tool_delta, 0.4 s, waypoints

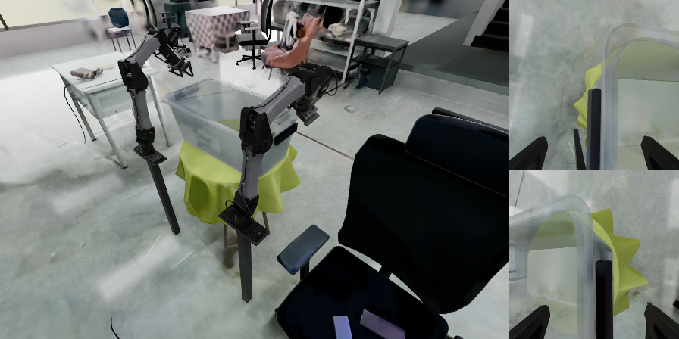R 183 504 934, -1 79 61, 67 46 -58, 91. L -380 504 1398, 46 85 25, 76 -24 -61, 91. Camera 820, 0 65 76, 100 0 0

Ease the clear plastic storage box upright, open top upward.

done
